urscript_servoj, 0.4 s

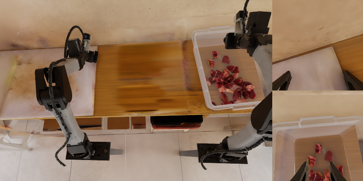R joints -6 104 89 -36 -4 -5, 487 -350 185, 62 1 -78, 1 -100 0, 39. L joints 8 126 76 5 5 22, 547 366 23, 72 0 -70, -20 -96 -20, 93. Camera -6 22 872, 34 7 -94, 2 -100 -7
servoj([-0.1061, 1.8190, 1.5470, -0.6268, -0.0779, -0.0940]) # right
rq_move(149) # right
servoj([0.1322, 2.1915, 1.3203, 0.0959, 0.0943, 0.3800]) # left
rq_move(0) # left

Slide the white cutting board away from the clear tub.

rq_move(148) # right
servoj([0.1949, 2.2173, 1.3446, 0.0430, 0.0512, 0.4128]) # left
rq_move(1) # left
